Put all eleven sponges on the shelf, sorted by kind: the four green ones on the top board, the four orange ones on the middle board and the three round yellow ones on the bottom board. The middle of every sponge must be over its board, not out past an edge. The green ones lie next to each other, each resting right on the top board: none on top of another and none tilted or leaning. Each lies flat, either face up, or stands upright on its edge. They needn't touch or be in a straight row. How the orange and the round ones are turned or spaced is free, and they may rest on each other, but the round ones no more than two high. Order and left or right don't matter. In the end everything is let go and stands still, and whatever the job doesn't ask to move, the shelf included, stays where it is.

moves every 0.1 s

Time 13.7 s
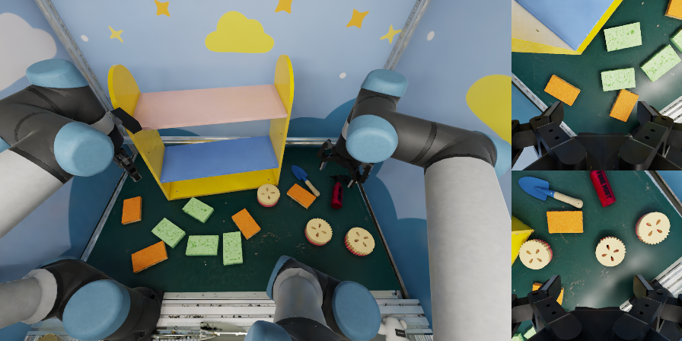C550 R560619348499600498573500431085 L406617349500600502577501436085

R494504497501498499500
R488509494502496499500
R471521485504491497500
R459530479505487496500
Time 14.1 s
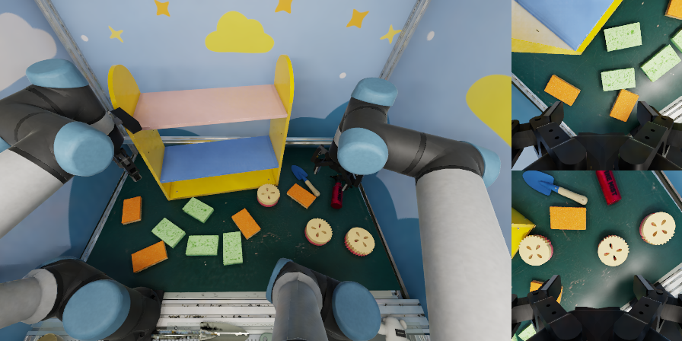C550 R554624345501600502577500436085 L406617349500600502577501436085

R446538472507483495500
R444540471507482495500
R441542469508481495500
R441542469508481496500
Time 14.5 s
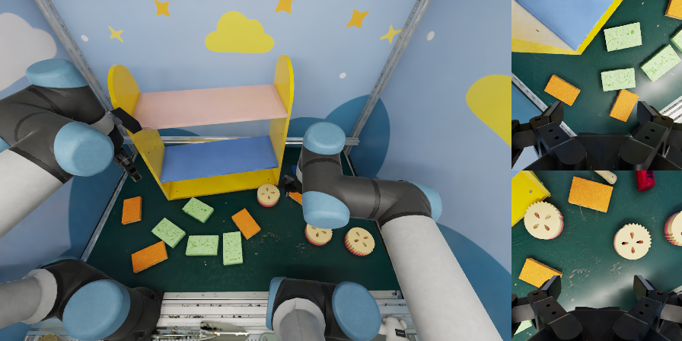C550 R534637335506599512590500456085 L406617349500600502577501436085

R441543468508482496500
R441543468508482497500
R442543469509482497500
R442544469509481498500
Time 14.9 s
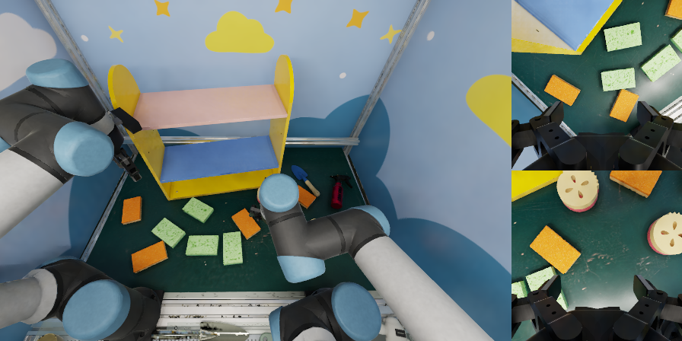C550 R512652325505597526597501478085 L406617349500600502577501436085

R443545469509482498500
R443546468508482498500
R446546470508483499500
R449546471508483499500
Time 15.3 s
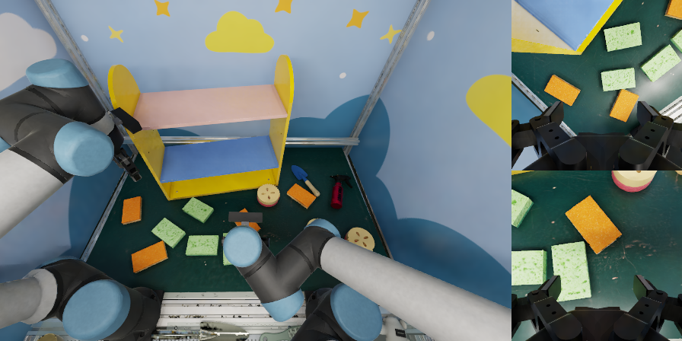C550 R491667315499593537600501500085 L406617349500600502577501436085

R461542477506487499500
R472539482504491499500
R487530490502495499500
R495523493
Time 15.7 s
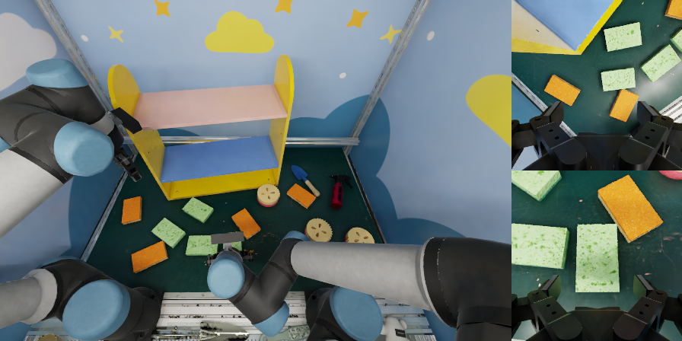C550 R480680310495590542599500511085 L406617349500600502577501436085

R501511497
R502506497
R503502498
R502502498
R502502498
R502501499
R501501499
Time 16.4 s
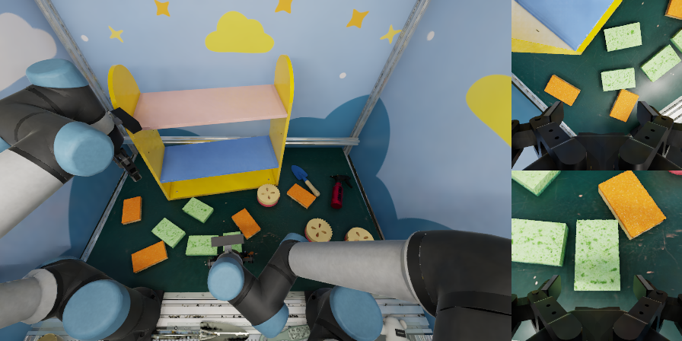C550 R481682309495591542599500512085 L406617349500600502577501436085

hold
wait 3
R500506501
R500512502
R500520504
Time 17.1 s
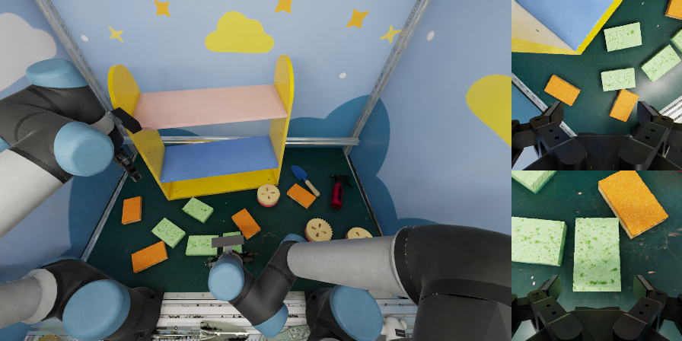C550 R481684309495591542599500512085 L406617349500600502577501436085

R499524505
R499523505
R500520503
R500513502
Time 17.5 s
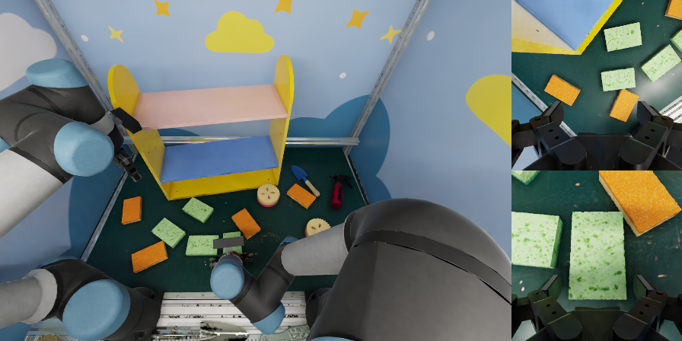C550 R480692311495591542599500512085 L406617349500600502577501436085

R500510501
R500504501500500500460
R500503501500500500460
R500501500500500500460
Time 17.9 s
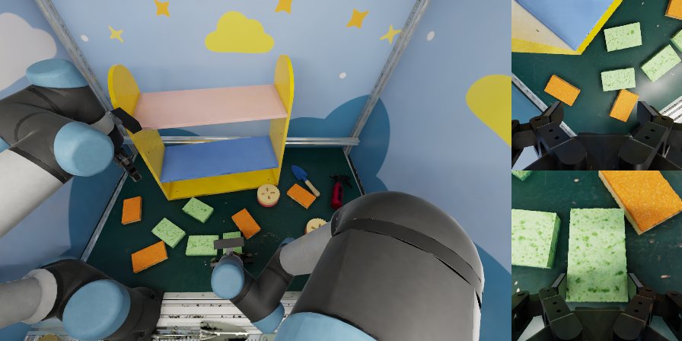C550 R480693311495591542599499512063 L406617349500600502577501436085

R500501500499500500460
R500500500500500501460
R500500500500500501460
R500500500500500500460
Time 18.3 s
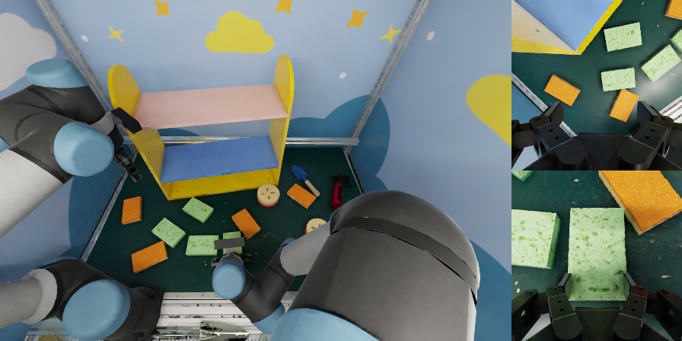C550 R480694311495591542599500512057 L406617349500600502577501436085

hold
hold
hold
R500491501
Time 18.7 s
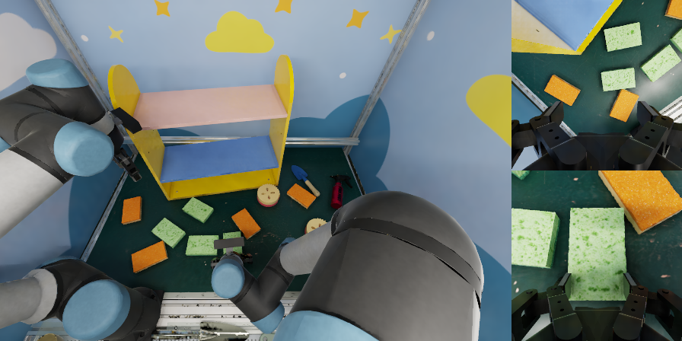C550 R481693311496591542599499512057 L406617349500600502577501436085

R500483501
R502461506502500501490
R503445511503500501490
R506428520505499502490
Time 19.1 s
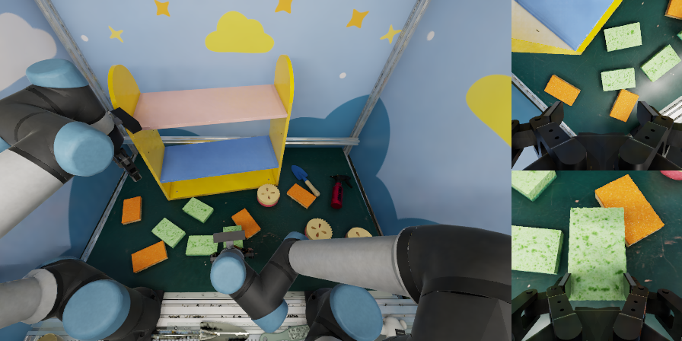C550 R482679313495590543599499512057 L406617349500600502577501436085

R508425525505499501490
R510423529506499502490
R510423530506499501490
R511424532506499502490
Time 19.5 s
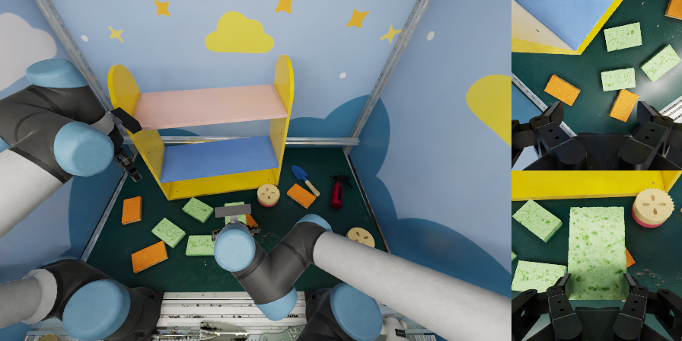C550 R486652323494587549599499513057 L406617349500600502577501436085

R511425534506499501490
R512426536505499502490
R512426537505499501490
R512428539505499501490
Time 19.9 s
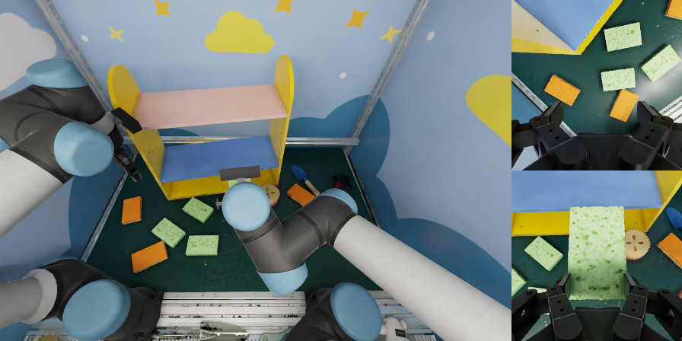C550 R490626336492584554599500514057 L406617349500600502577501436085

R512429541505499501490
R512432546503498501490
R513434549502498501490
R512441555
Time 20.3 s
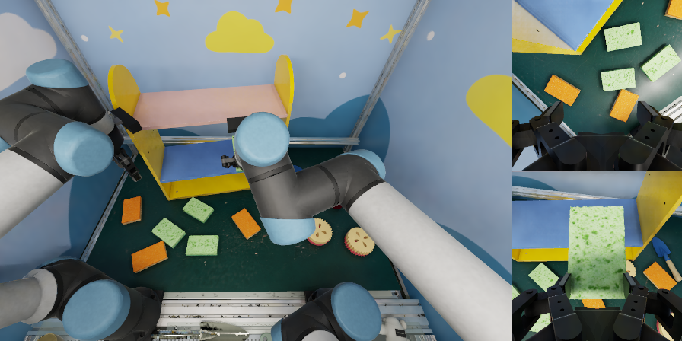C550 R495602352491582556599500516057 L406617349500600502577501436085

R512446559500499500490
R511457567497499500490
R510466571494499499490
R508480572492500499490
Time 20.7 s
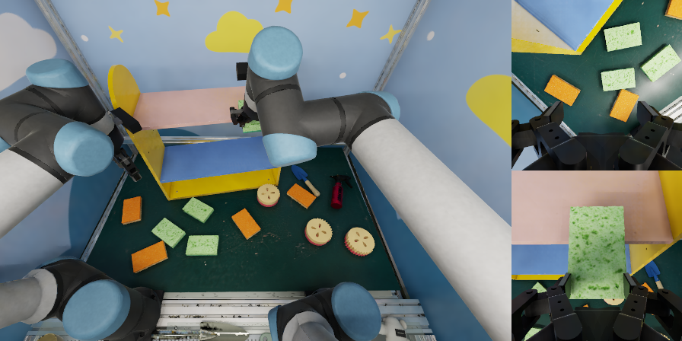C550 R499588376491585552598500517057 L406617349500600502577501436085

R507488569492500499490
R506499559493500499490
R504503552493500499490
R502510538495500499490
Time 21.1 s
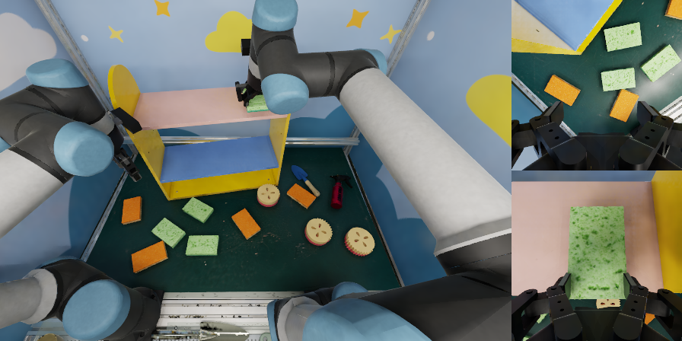C550 R501587397492590544598500517057 L406617349500600502577501436085

R501513530496500499490
R501513516
R500510510
R500505504500500500528
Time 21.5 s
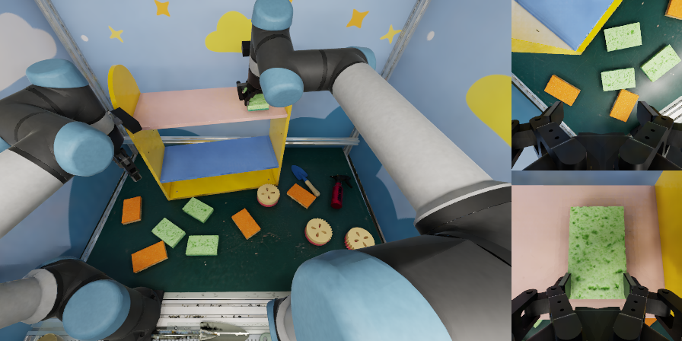C550 R501591402493591541598500517057 L406617349500600502577501436085

R500503503500500500528
R500501502500500500528
R500501501501500501522
R500501501501500500509
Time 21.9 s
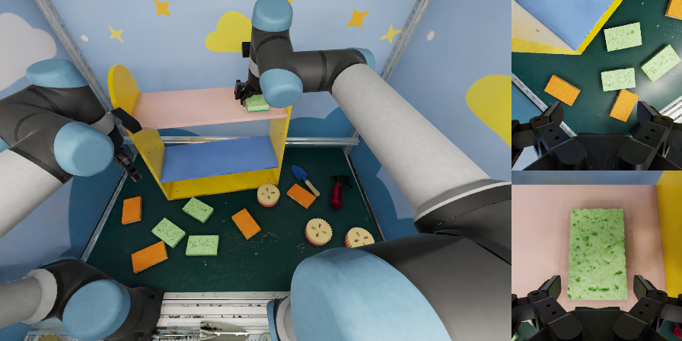C550 R501592403493591541598500517085 L406617349500600502577501436085

hold
hold
hold
hold
R501496494
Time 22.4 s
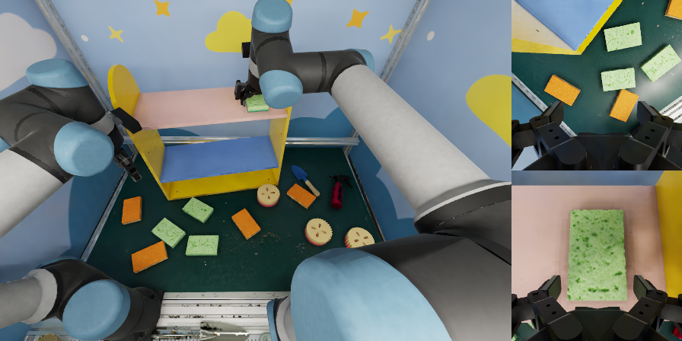C550 R501592403493591542598500517085 L406617349500600502577501436085

R502491487
R502493469
R501498455501499501500
R498517442501496501500
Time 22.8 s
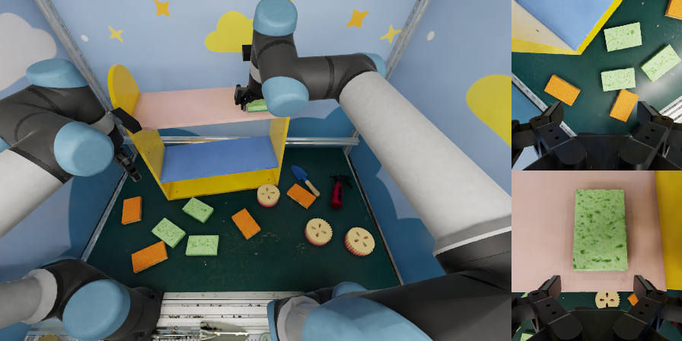C550 R502591391492590542598500518085 L406617349500600502577501436085

R495531439502494501500
R493549443502493500500
R493556449502492500500
R493563456502491500500
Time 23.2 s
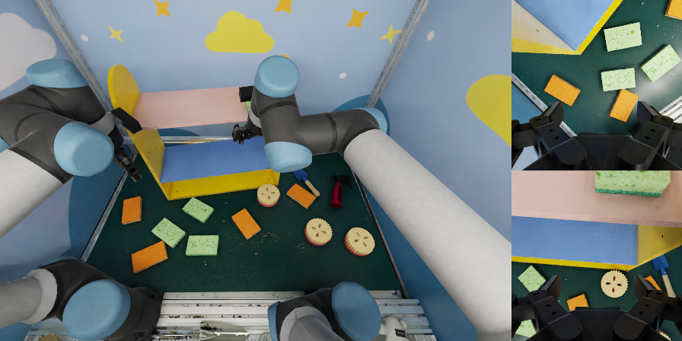C550 R499608372488589543596500527085 L406617349500600502577501436085

R494565459502490501500
R494567463502490501500
R494569465502489501500
R493570467502489501500
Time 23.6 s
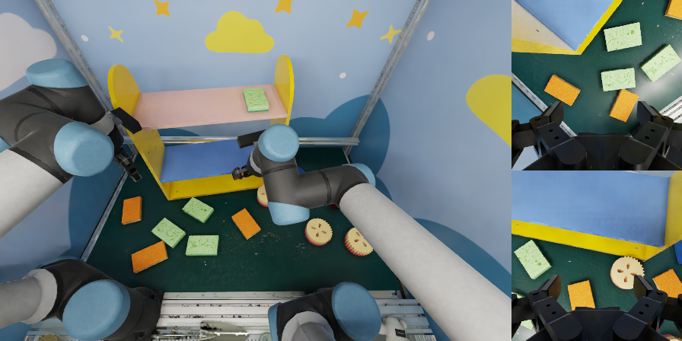C550 R497633358481588543592500539085 L406617349500600502577501436085

R494570468502489501500
R494570470501490500500
R494571471501490500500
R494570473501490500500
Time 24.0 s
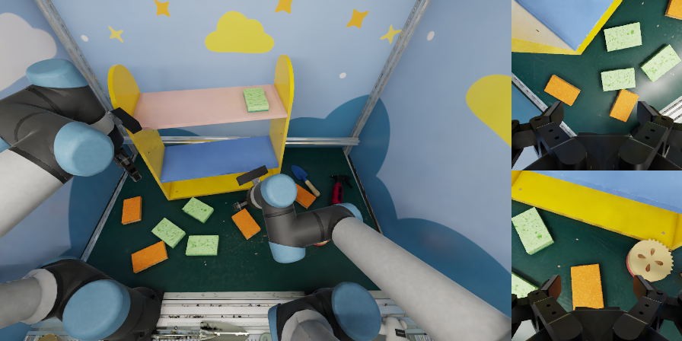C550 R495658348475587542586500551085 L406617349500600502577501436085

R495569474501490501500
R496557481500493501500
R497549485500495501500
R498531493
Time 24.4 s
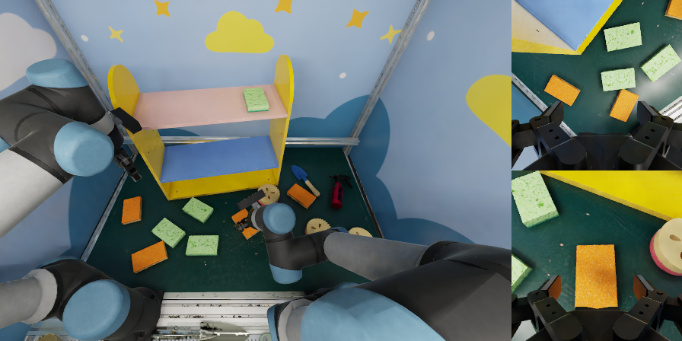C550 R494678342471586541582500558085 L406617349500600502577501436085

R500521495
R500508499
R500504498
hold
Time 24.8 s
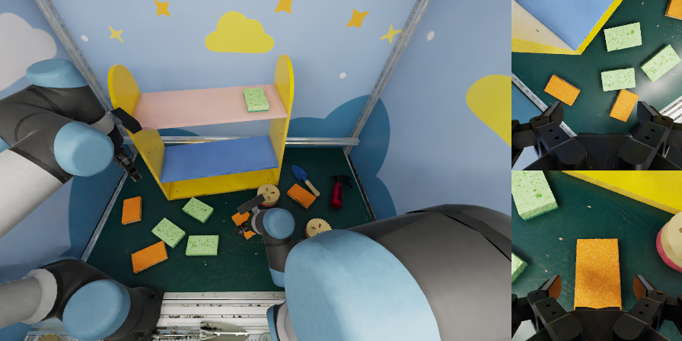C550 R494682341470586541581500558085 L406617349500600502577501436085

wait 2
R500506500
R499512502
R499520503
R498524504
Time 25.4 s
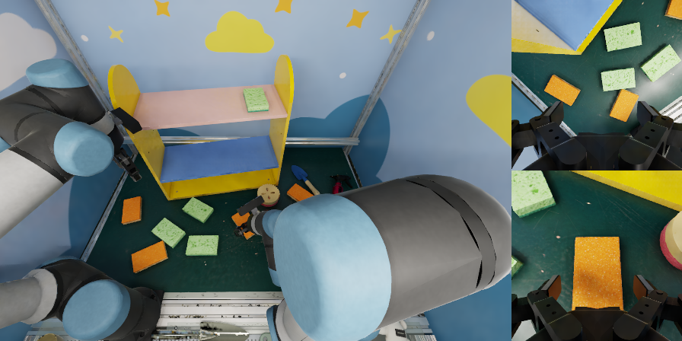C550 R493686342470586541581500558085 L406617349500600502577501436085

R498523503
R498520503
R498512502
R499509502
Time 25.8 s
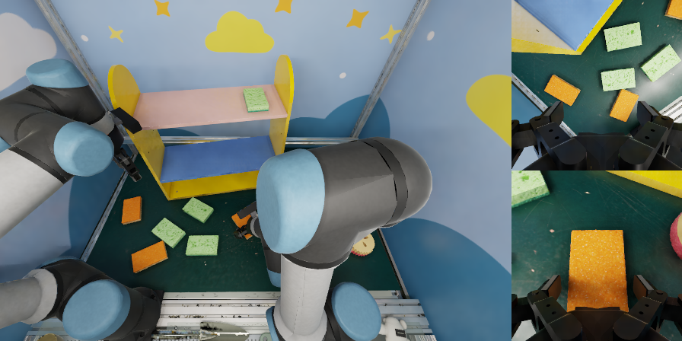C550 R493693343470586541581500558085 L406617349500600502577501436085

R499503501500499500460
R500502501500499500460
R500500501500500500460
R500500502500500500460
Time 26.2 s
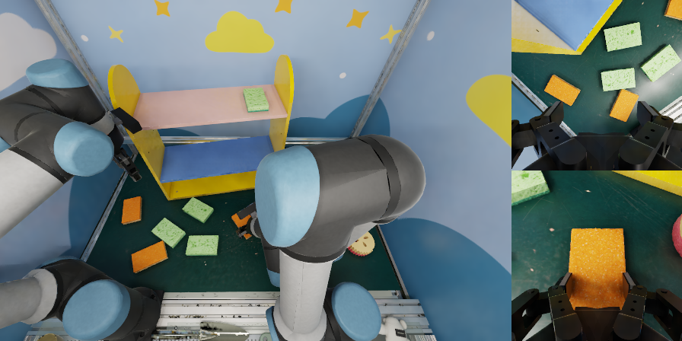C550 R493693343470587540581500559056 L406617349500600502577501436085

R500500501500500500460
R500500501500500500460
R500500501500500500460
hold
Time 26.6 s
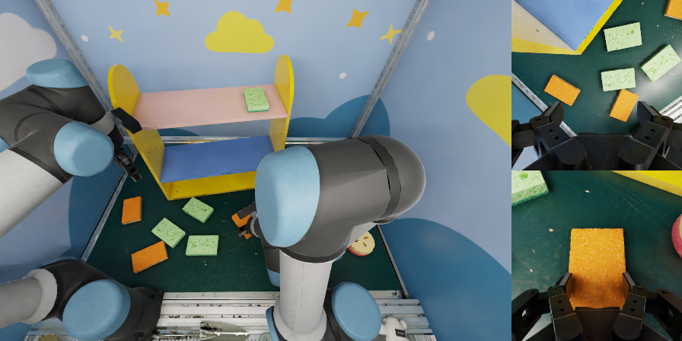C550 R493693343470587540581500559056 L406617349500600502577501436085

hold
hold
R500492500
R500485501
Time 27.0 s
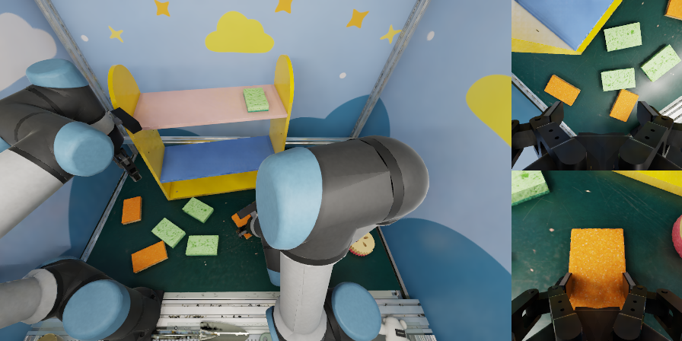C550 R493692343470587540581501559056 L406617349500600502577501436085

R502464507501503500490
R503449514502505501490
R506434528505509502490
R508432538506511503490
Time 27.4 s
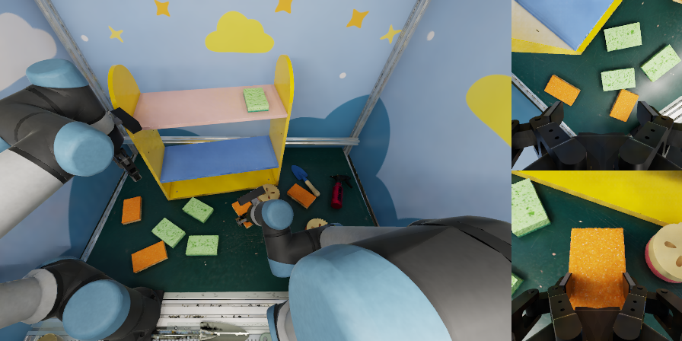C550 R494674349472585545585500553056 L406617349500600502577501436085

R511436550506514503490
R512442556505515503490
R512457565503516502490
R511467571502516501490
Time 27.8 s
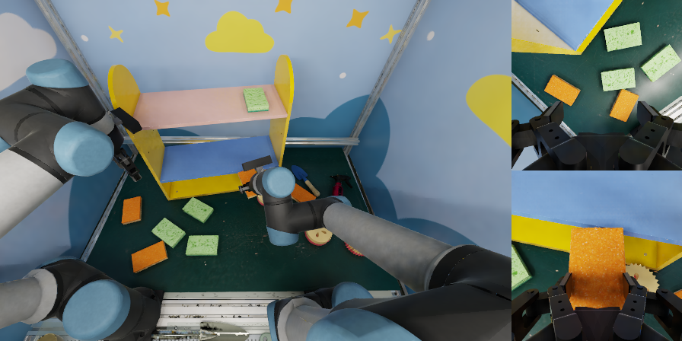C550 R498655370479582554593500536056 L406617349500600502577501436085

R509483571498514499490
R508491568496512498490
R506498558494510498490
R505500552494508499490
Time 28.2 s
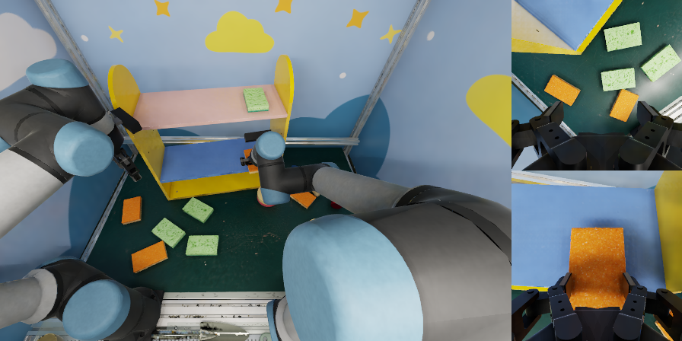C550 R501651394488584552598500522056 L406617349500600502577501436085

R503507537495506499490
R502513528496504499490
R501515514498502499490
R500512508
